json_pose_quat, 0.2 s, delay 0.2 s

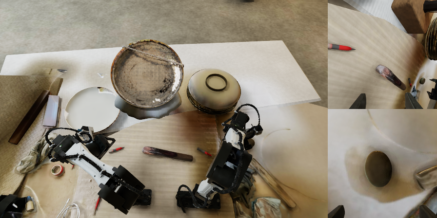R 281 -394 70, 12 -59 -80, -96 -27 6, 87. L 189 251 187, 55 -41 -72, 45 -58 68, 45. Camera -102 7 986, 52 1 -85, 5 -100 1
{"right": {"position": [0.281, -0.394, 0.070], "rotation": [0.213, 0.762, -0.565, 0.235], "gripper": 0.087}, "left": {"position": [0.189, 0.251, 0.187], "rotation": [0.315, 0.868, 0.330, 0.199], "gripper": 0.045}}

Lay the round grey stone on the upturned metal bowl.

{"right": {"position": [0.296, -0.426, 0.031], "rotation": [0.176, 0.804, -0.505, 0.261], "gripper": 0.088}, "left": {"rotation": [0.315, 0.867, 0.330, 0.199]}}
